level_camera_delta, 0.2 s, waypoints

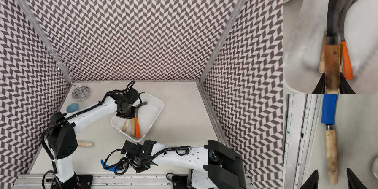R -27 735 136, -20 98 6, -33 -12 94, 45. L -88 676 380, 5 97 25, 99 -2 -11, 23. Camera 798, -1 78 63, 100 1 0

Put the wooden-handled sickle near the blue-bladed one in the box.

R496526502500500500501 L500548500500499500478
